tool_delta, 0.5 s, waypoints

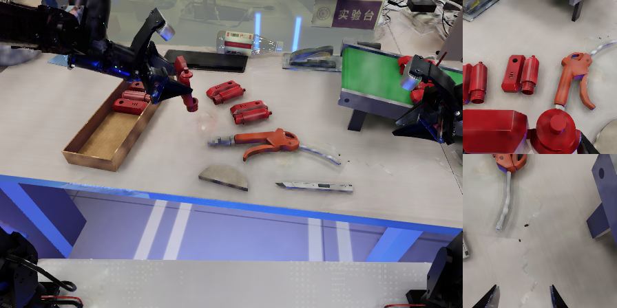R 307 386 425, -56 78 29, 47 1 88, 36. L -103 329 511, 79 53 31, 36 0 -93, 68. Camera 491, -2 73 69, 100 2 0

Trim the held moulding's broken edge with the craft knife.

R542392572526491462501 L500500500500500500459
